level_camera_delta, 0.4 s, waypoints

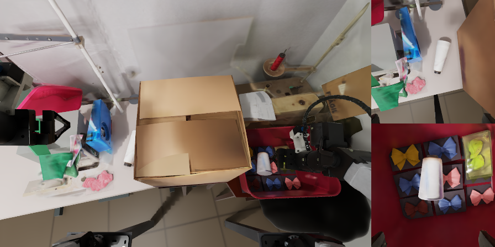R 370 606 157, 1 97 26, 99 2 -12, 88. L -319 338 168, 2 87 49, 100 -1 -2, 93. Camera 850, 0 89 45, 100 0 0

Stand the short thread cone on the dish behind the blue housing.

R495586504494505498499 L500500500
